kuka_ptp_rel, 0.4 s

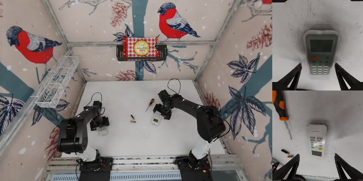R joints 25 103 71 -48 -9 54, 314 -130 59, 8 22 -97, -46 -86 -23, 86. L joints 2 91 48 -48 1 -16, 239 315 19, -2 0 -100, 32 -95 0, 83. Camera -117 55 875, 64 -1 -77, -1 -100 0

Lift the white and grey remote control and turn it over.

R: PTP_REL {A1 -3.25, A2 -8.82, A3 -11.78, A4 15.13, A5 -11.21, A6 1.10}
R: GRIP(86.5)
L: PTP_REL {A1 0.03, A2 -0.04, A3 -0.08, A4 0.09, A5 0.00, A6 0.03}
L: GRIP(84.4)
